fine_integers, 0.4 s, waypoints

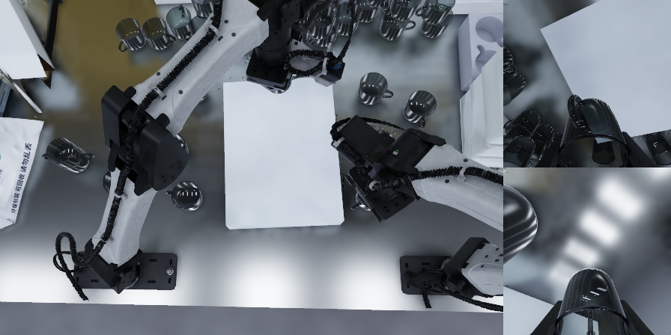R 144 -158 38, 0 0 -100, -83 -56 0, 52. L 347 17 138, 5 -4 -100, -95 30 -6, 52. Camera -15 8 851, 25 7 -96, 2 -100 -7
14363,-15799,3799,27746,-14701,-7,5162,34662,1746,13773,-18511,25123,-980,5158

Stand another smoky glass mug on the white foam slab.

14458,-15697,9434,27859,-14761,52,4066,33998,1952,10335,-17405,26115,-7,4086
